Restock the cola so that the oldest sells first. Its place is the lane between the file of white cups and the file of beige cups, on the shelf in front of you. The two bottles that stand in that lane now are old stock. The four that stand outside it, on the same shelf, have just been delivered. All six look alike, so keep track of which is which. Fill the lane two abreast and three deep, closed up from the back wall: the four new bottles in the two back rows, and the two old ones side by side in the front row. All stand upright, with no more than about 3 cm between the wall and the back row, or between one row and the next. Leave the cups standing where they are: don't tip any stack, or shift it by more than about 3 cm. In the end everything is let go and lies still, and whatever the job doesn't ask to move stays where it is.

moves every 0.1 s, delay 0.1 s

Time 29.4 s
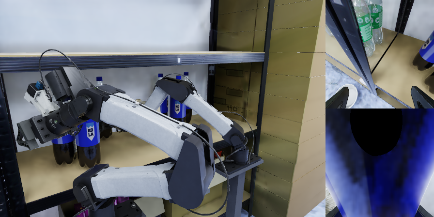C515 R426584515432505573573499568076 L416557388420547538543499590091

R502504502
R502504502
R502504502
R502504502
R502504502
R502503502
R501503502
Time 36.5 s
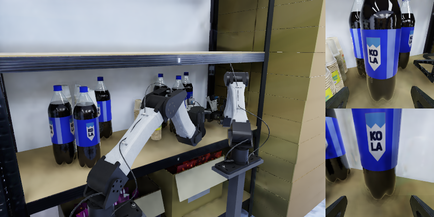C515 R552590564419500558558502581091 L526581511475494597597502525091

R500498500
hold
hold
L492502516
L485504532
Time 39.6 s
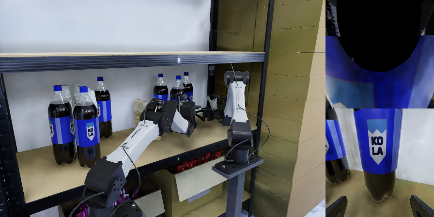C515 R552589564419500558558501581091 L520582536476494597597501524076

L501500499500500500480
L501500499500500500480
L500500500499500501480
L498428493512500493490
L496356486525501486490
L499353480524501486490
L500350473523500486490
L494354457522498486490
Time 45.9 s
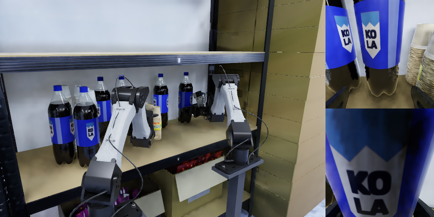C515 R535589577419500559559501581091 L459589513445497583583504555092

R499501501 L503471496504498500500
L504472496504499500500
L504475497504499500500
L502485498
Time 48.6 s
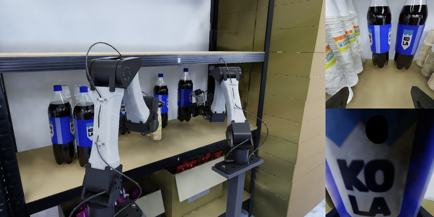C515 R531583559423499564564501577077 L459573469436518575576503564092

R490434456519509502490 L481489437501492490500
R491431457521509502490 L479490443501492492500
R490429457521510503490 L474493450500493493500
R489429456520511504490 L469494454499493493500
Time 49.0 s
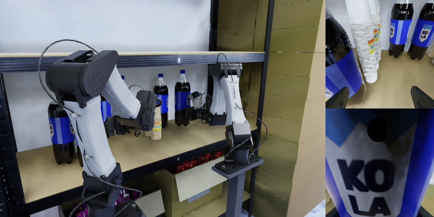C515 R526583542427504568568502573077 L453569448434526570573502568092

R488431453519512506490 L463495453497493493500
R488432450518514508490 L460495452495494493500
R488435449517516511490 L460487453497496493500
R490438450515517513490 L461478455498498492500
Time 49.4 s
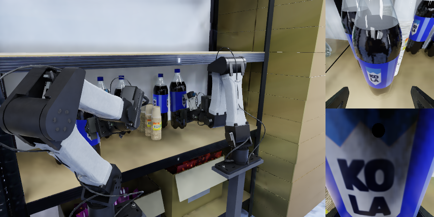C515 R518580522432507573573500568077 L440565429430533564567500574092

R491442453513518516490 L463481454495498493500
R492446456511520518490 L467484455493500494500
R483449465508520519490 L473481458495500495500
R476449472506520521490 L478481461496501496500
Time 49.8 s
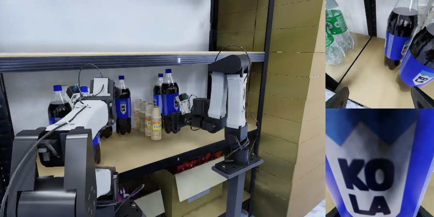C515 R508579502436508576576496565077 L425561408425540553557498582092

R470451481505519522490 L484481467496501497500
R462453488504519522490 L488481472497502498500
R454456497504517521490 L493486479498502498500
R450458503503516520490 L495490483498502498500
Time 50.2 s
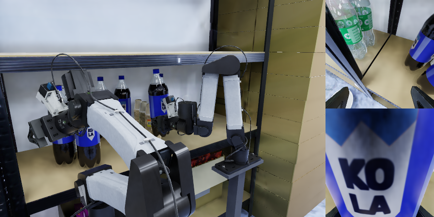C515 R493577492443504582582495557077 L417558392420545540545500589092

R450457520504515519490 L497495489499502498500
R452455532504515519490 L497496492499500499500
R456454539505513519490 L500495499
R459453542506511519490 L501495501
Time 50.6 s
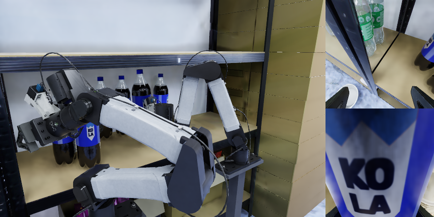C515 R474578498452502588588496548077 L416558388420547537542500591092

R466456544506510518490 L501495501
R469459544506509517490 L501495501
R475463536506507518490 L501495500
R481464529506505519490 L500495500
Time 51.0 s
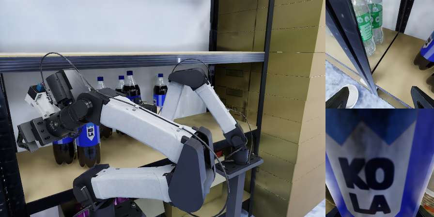C515 R463583510460500592592496540077 L416559388420547538543501590092

R489465517506503519490 L500493501
R493463510506502519490 L500494501
R495464505505501515490 L499497501
R495469502504500511490
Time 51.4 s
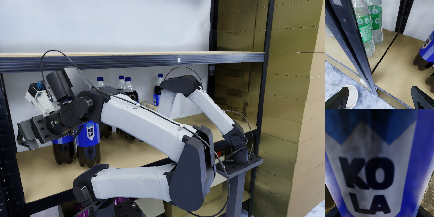C515 R462589513462500593593497538077 L416557388420546538544500590092

R497487499501500505490
R500505497499500499490
R501503498
R500502498
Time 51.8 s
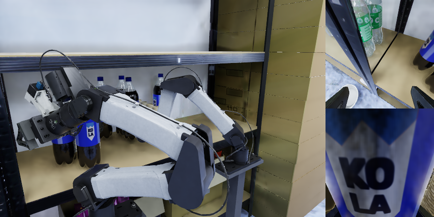C515 R462589513463500593593498537077 L416557388420547538544500590092

R500501498
R500501498
R500501498
R499501498
R500501498
R500501498
R500501498
R500501498
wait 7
R498493502501500502516
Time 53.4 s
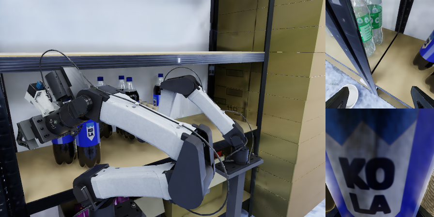C515 R462589513463500593593499537077 L416557388420547538544500590092

R497485505501501506516
R499477502502501508512
R503468502502502511500
R509468490501503511500
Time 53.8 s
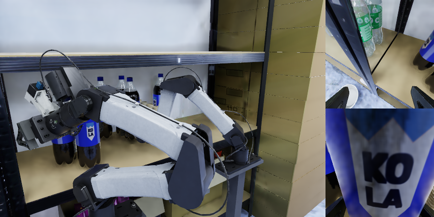C515 R461589512462500593593495538091 L416557388420547538543500590092

R515467478501504512500
R523466464498503513500
R529468458496502512500
R536469469494498512500
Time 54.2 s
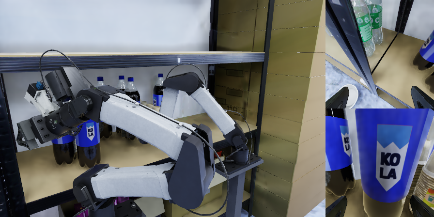C515 R466585499460501591591493540091 L416557388420547538543500590092

R540472483494494512500
R545478498493486511500
R545483504493479510500
R542485514494475509500
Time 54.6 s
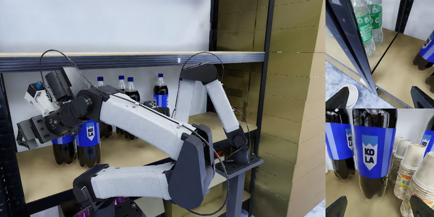C515 R483583493450508586586492551091 L416557388420547538543500590092

R536486518496472508500
R530488521498472507500
R527489520499471505500
R521489524501472505500
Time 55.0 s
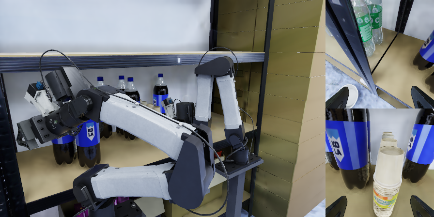C515 R499584504435513575575494566091 L416557388420547538543500590092

R517487528503472506500
R515489528503473506500
R514495528502475504500
R514495533503475505500
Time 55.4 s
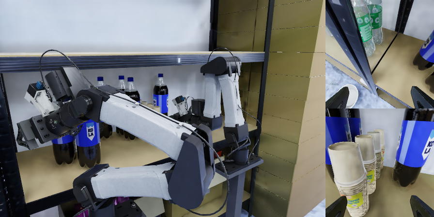C515 R509585517423512563562494578091 L416557388420547538543500590092

R517497539503475506500
R518499543503477507500
R517498543502478507500
R513501539500479507500
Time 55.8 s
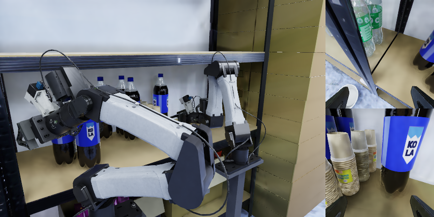C515 R515587534413507548548494588091 L416557388420547538543500590092

R512503536498481506500
R509506527495486505500
R507506521494492504500
R506501513495496504500
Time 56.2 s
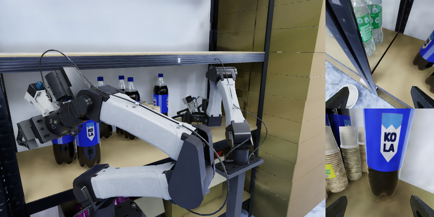C515 R517591544406505535535496594091 L416557388420547538543500590092

R507497509496498504500
R508494508496500503500
R509493508497501503500
R509493509497501503500
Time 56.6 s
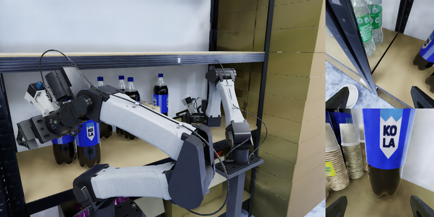C515 R516593544406506533533498595091 L416557388420547538543500590092

R509492509498501503500
R507493508498501503500
R503496504
R501498501
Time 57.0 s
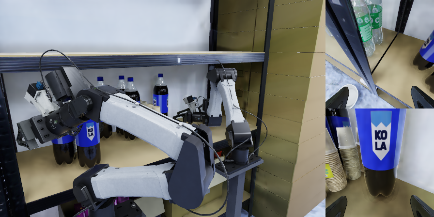C515 R518590546406504534534500594091 L416557388420547538543500590092

hold
hold
hold
hold
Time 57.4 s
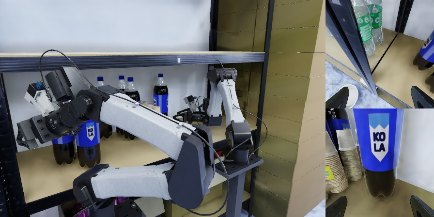C515 R518590546406503533533501594091 L416557388420547538543500590092

R485504505
R470507509500501501500
R459509513500502502500
R455511514499503503500
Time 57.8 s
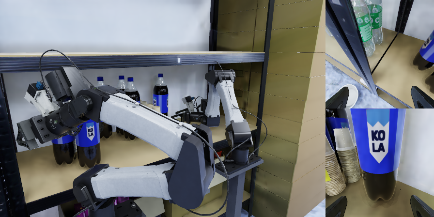C515 R511592548405502531531500595091 L416557388420547538543500590092

R461509518500504503500
R466507521500505502500
R475502517500504501500
R482499513500503500500
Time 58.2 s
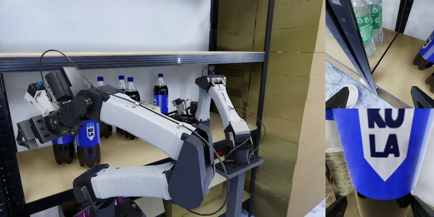C515 R499594552405500532532500595091 L416557388420547538543500590092

R490500508
R495502505
R496504502
R496504501
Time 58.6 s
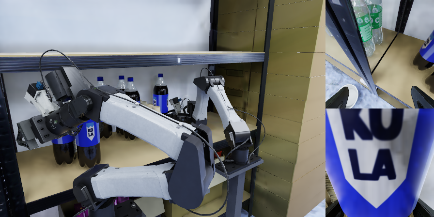C515 R498594554405499532532500595091 L416557388420547538543500590092

R496503501
R496503501
R496502501
R498501501
hold
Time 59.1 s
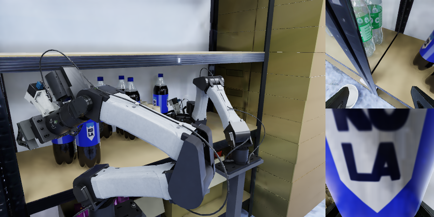C515 R497594554406500533533501594091 L416557388420547538543500590092

hold
hold
hold
R499500499500500500464
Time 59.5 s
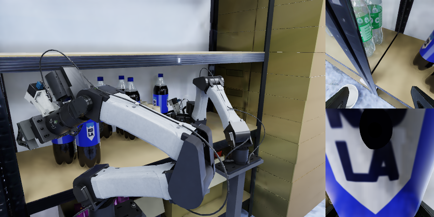C515 R497594554406500534534501594091 L416557388420547538543500590092

R500500499500500500464
R500500500500500500477
R500500500500500500478
R500500500500500500479
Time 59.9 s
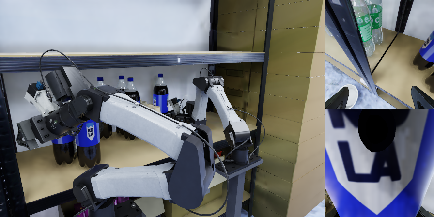C515 R497594554406500534534501594077 L416557388420547538543500590092

R500500500500500500479
R500458501511500504490
R500416503522501507490
R503411499521501507490
R506406496519501506490
R515404483520503506490
R523403473523505507490
R528411461524506506490
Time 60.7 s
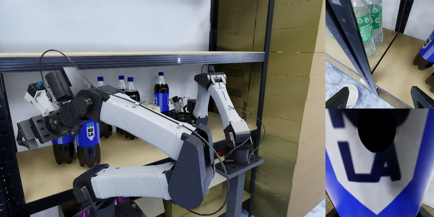C515 R500590549407503537537504593077 L416557388420547538543500590092

R529422455523506505490
R524432454521505504490
R518438454520504503490
R514440455519504503490
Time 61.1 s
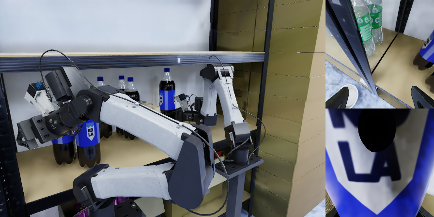C515 R508585532409504541541502591077 L416557388420547538543500590092

R513440454519505503490
R507439451519507505490
R504440449518508506490
R497442453517510508490
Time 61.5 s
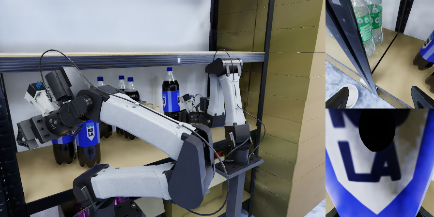C515 R512582515412508547547502588077 L416557388420547538543500590092

R493444459515512510490
R484443469514514514490
R479442477512516517490
R469444486510517519490
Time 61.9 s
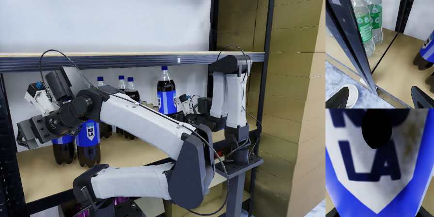C515 R503580497414509550550498586077 L416557388420547538543500590092

R463445492507518520490
R457446497506518521490
R451448500505518522490
R450451502504518522490
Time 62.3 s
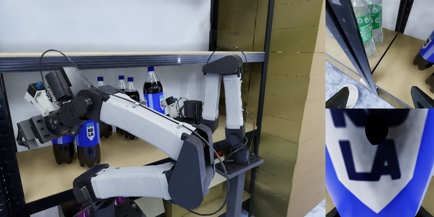C515 R488580488418508557557496582077 L416557388420547538543500590092

R449452501503517522490
R446450504503517523490
R443448506503517523490
R441446511503517523490
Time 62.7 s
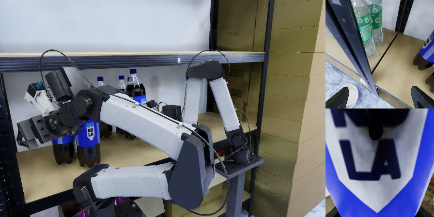C515 R469582485425505566566495575077 L416557388420547538543500590092

R441445514503517523490
R447444523503516523490
R452443529503516522490
R460445534503514521490
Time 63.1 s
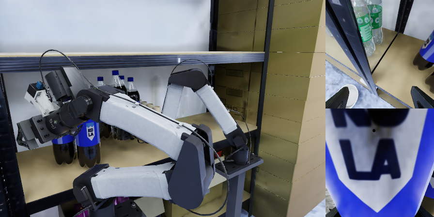C515 R449584488435502576576496565077 L416557388420547538543500590092

R465447537503513520490
R473450533504510521490
R479451531504508522490
R487453522504506521490
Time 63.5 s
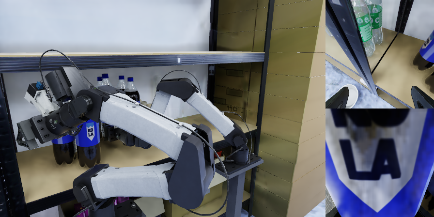C515 R439590496442501582582496558077 L416557388420547538543500590092

R491452514504503521490
R494456507503501517490
R494462503503500512490
R497483499501499505490
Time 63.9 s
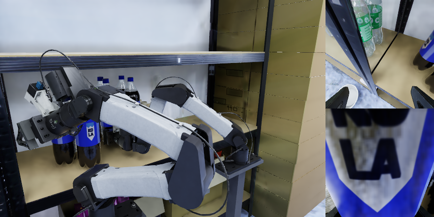C515 R439594498444500583583497556077 L416557388420547538543500590092

R500505498500499499490
R500504499
R500502499
R500502499
R500502499
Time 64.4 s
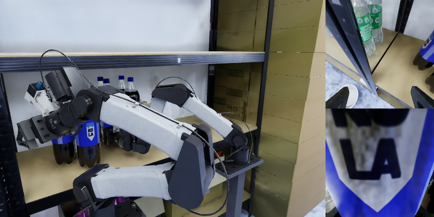C515 R439594498444500583583498556077 L416557388420547538543500590092

R500502499
R500502499
R499502499
R499501499
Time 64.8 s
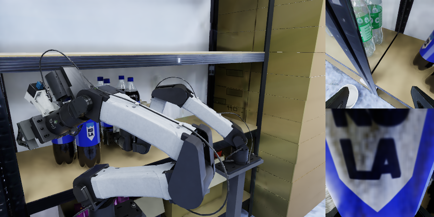C515 R439594498444500583583498556077 L416557388420547538543500590092

R499502499
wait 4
R499500501500500500516
R497499503500500502516
R499492497500500502512
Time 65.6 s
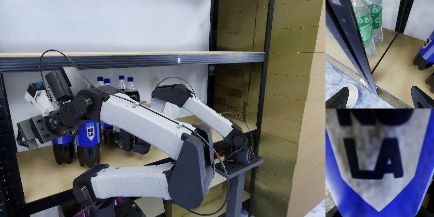C515 R439595498444500583583496556091 L416557388420547538543500590092

R500481492500499505500
R508477482499500506500
R516476474499501507500
R525470465497502508500
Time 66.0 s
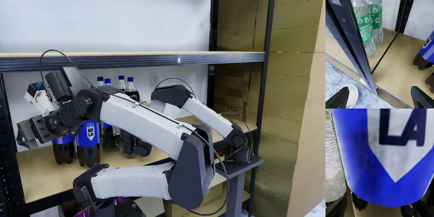C515 R441598493442502581581492558091 L416557388420547538543500590092

R530461461496503509500
R533456455495503509500
R535455452495503510500
R534457447495502510500
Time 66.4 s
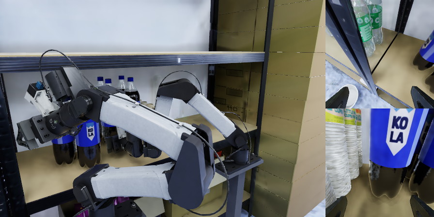C515 R449592475439504579578490561091 L416557388420547538543500590092

R532460445496500509500
R519456445496499511500
R508452446496499513500
R496462449497499510500
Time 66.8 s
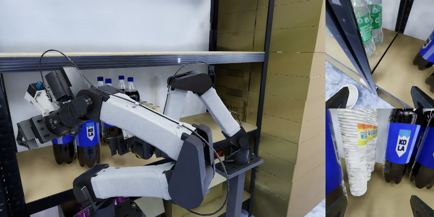C515 R455584453432503573573491568091 L416557388420547538543500590092

R487472450498498507500
R482473456498499506500
R480475462498499505500
R486483476497500504500
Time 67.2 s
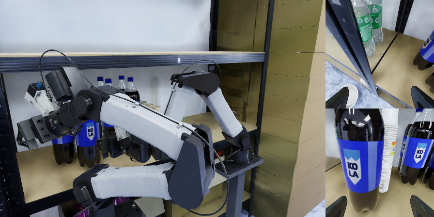C515 R449577435427500568568492573091 L416557388420547538543500590092

R491487488497501505500
R497490498496503505500
R499492501496504505500
R500492502496504505500
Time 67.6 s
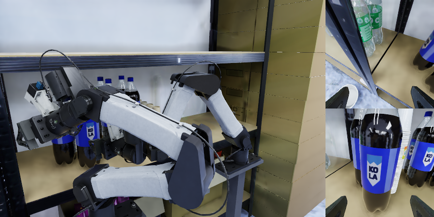C515 R446576431426500567567491574091 L416557388420547538543500590092

R501492502496503505500
R501492502496503505500
R501492502496503505500
R501493502496502505500
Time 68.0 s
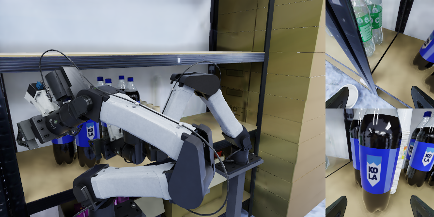C515 R446575432427500568568492573091 L416557388420547538543500590092

R501494501497502504500
R501495501498501503500
R500496500
R500497500
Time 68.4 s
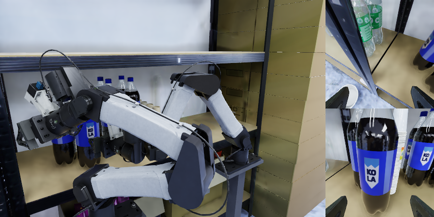C515 R447575432428500569569495572091 L416557388420547538543500590092

R500497500
R500497500
R500497500
R500497500
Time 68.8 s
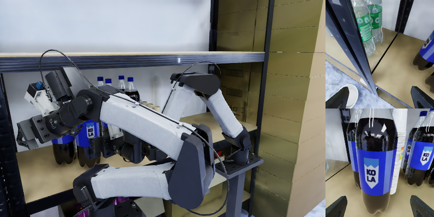C515 R447575432428500569569496572091 L416557388420547538543500590092

R500498500
R500498500
R500498500
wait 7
R488499511
R477500523
R466501529499499500500
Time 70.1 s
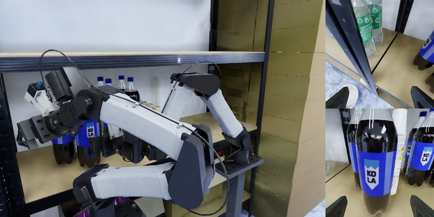C515 R444573433428499569569498572091 L416557388420547538543500590092

R462508532
R462515525500497498500
R464520519501496496500
R473521513501497496500
